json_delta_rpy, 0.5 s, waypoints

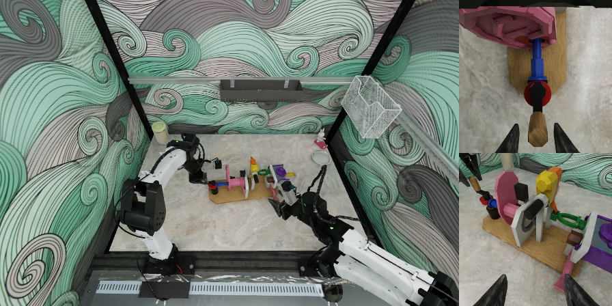R 235 -121 151, 70 57 -43, 63 -78 0, 59. L 328 184 136, 7 -34 -94, -99 -15 -2, 38. Camera -132 66 861, 65 1 -76, 1 -100 0

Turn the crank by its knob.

{"right": {"rotation": {"roll": 0.0, "pitch": 0.1, "yaw": 0.0}}, "left": {"position": {"x": -0.6, "y": -4.9, "z": -4.6}, "rotation": {"roll": 0.0, "pitch": 1.0, "yaw": 0.4}, "grip": 0.39}}
